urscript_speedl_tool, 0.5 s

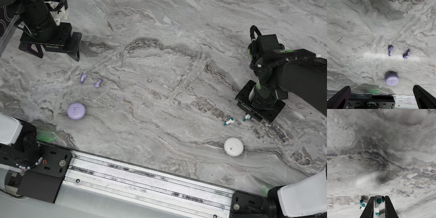R 224 687 292, 1 100 3, 75 1 -66, 15. L -268 593 414, -1 100 -1, 99 1 -12, 90. Camera 723, -1 91 41, 100 1 0

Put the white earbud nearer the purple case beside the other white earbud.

speedl(in_tool([0.001, -0.001, 0.002, 0.00, 0.00, 0.00]), a=5) # right
rq_move(152) # right
speedl(in_tool([0.000, 0.000, 0.000, 0.00, 0.00, 0.00]), a=5) # left
rq_move(0) # left
